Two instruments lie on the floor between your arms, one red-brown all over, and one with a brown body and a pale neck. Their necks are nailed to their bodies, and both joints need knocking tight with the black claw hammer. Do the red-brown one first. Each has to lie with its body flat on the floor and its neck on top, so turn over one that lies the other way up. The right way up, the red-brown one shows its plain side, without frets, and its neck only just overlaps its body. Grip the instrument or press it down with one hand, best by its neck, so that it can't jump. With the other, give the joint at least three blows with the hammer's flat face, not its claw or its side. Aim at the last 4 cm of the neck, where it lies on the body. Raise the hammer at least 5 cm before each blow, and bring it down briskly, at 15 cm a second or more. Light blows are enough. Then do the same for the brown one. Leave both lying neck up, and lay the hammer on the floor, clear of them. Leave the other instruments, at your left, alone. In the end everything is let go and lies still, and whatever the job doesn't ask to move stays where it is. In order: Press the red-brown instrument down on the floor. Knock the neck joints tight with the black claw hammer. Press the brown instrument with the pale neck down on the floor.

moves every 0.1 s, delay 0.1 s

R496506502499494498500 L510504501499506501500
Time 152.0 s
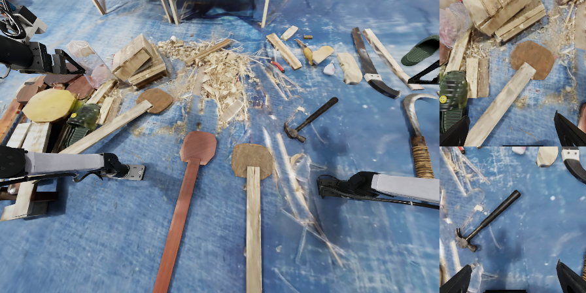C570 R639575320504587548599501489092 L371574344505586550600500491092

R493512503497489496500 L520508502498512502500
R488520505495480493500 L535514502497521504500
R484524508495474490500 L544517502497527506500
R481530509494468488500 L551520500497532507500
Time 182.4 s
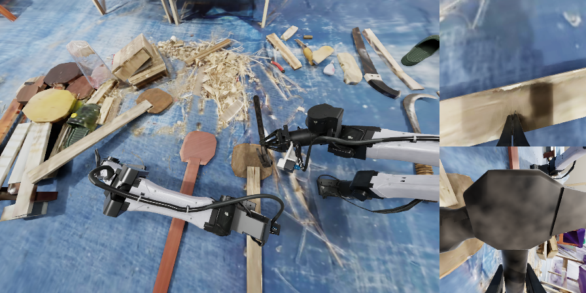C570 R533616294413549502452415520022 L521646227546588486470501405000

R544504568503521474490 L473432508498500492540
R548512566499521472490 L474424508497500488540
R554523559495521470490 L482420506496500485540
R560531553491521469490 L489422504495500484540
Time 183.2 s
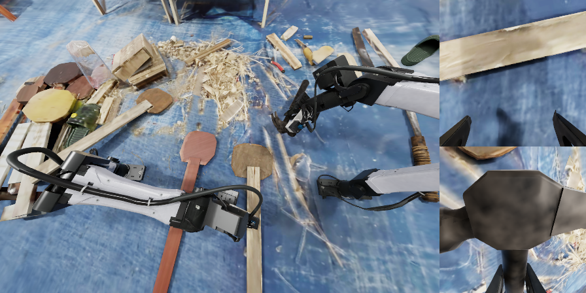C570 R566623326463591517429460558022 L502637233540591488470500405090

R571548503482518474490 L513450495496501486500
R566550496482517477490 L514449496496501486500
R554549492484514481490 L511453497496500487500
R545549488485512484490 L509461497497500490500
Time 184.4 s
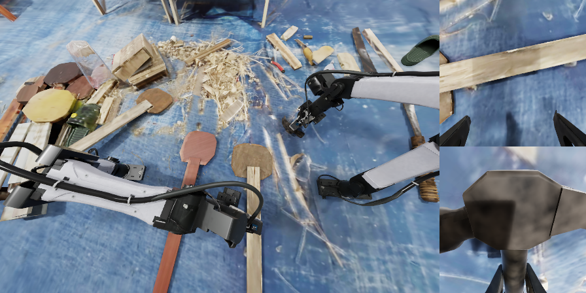C570 R590645332492599506439490578022 L505626233550585485470501405090

R520523475489503493514 L502498500
R519521475488503493510
R516517478490503494515
R514515479490502494506
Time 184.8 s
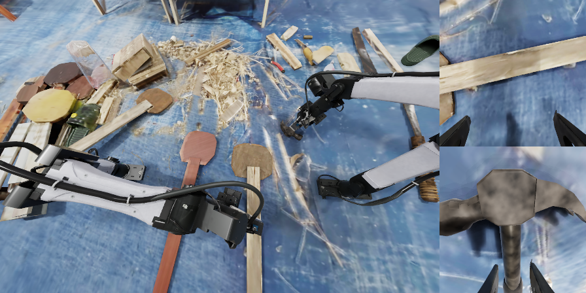C570 R591646331493600505439492579033 L505625232550585485470501405090

R514503481491502495512
R513491482492502495509
R511474488495502496514
R509460493497502497510
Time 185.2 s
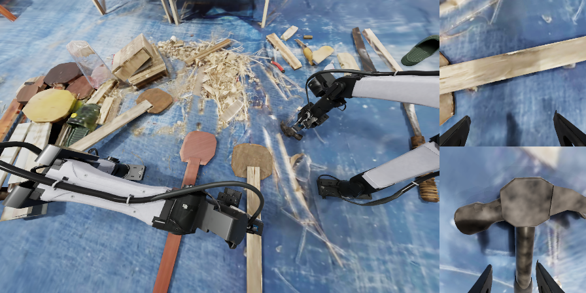C570 R592643328495600498439498580048 L505625232550585485470501405090

R508461495498502497540
R508468496498502497536
R509487493496502497516
R509500492496502496500
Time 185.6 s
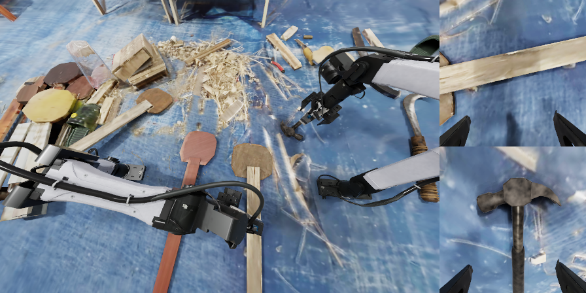C570 R592627329494600501440496580091 L505625232550585485470501405090

R510507491495502496500
R510508490495502496500
R510508490495501496500
R510508490495501496500
R509508492495501496500
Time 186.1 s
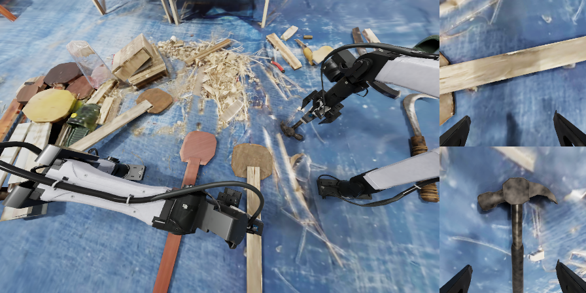C570 R592627328494600500440497580091 L505625232550585484470501405090

R508508493496501496500
R506508495497501497500
R504508495497500498500
R503507496
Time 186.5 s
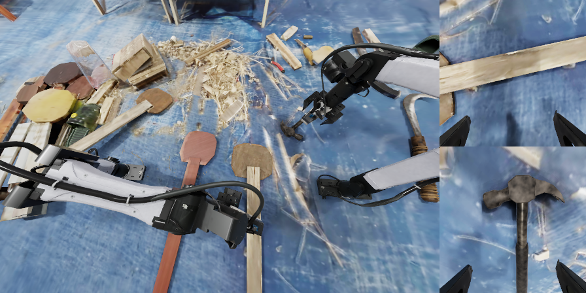C570 R594628327497600498441499580091 L505625232550585484470501405090

R501505497
R501504498
R500504498
R500503499
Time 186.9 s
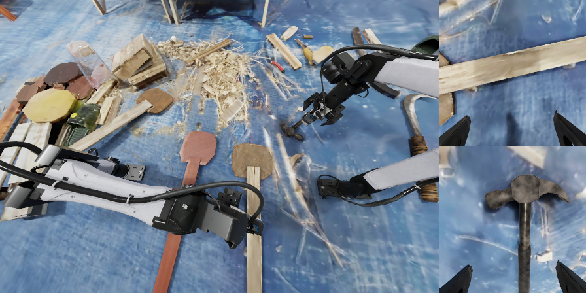C570 R594628327497600497441500581091 L505625232550585484470501405090

hold
hold
hold
hold
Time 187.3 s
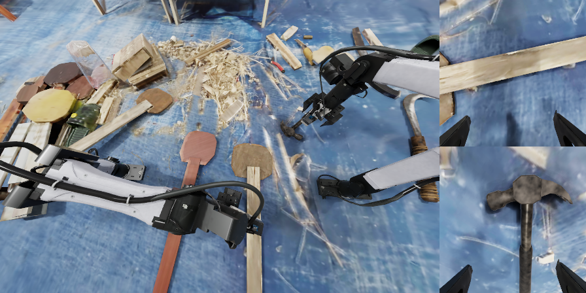C570 R594629326497600496441502581091 L505625232550585484470501405090

hold
hold
hold
hold
